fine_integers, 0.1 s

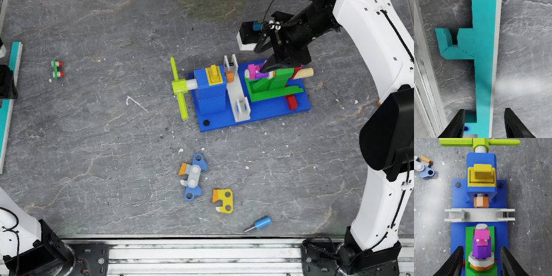R 396 -121 161, -5 53 -85, 98 20 6, 44. L 376 481 32, 2 0 -100, 2 -100 0, 47. Camera 3 6 815, 32 -1 -95, -1 -100 1
39646,-12095,16132,-16896,-21046,-5524,4400,37611,48150,3164,31380,344,385,4678

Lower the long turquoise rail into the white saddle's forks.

39656,-12077,16129,-16900,-21050,-5520,4412,37025,47948,1759,31328,361,210,4722
